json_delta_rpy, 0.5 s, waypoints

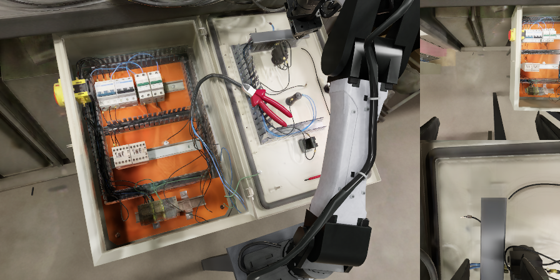R 527 -484 -18, 23 -31 -92, -97 1 -25, 47. L 278 275 318, 47 1 -88, -2 -100 -2, 92. Camera 56 1 549, 34 -25 -91, -30 -94 15

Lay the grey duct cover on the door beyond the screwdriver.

{"right": {"position": {"x": 11.0, "y": -8.0, "z": -32.7}, "rotation": {"roll": 0.1, "pitch": -0.1, "yaw": 0.1}, "grip": 0.52}, "left": {"position": {"x": 0.0, "y": 0.0, "z": 0.1}, "rotation": {"roll": 0.0, "pitch": 0.0, "yaw": -0.1}}}
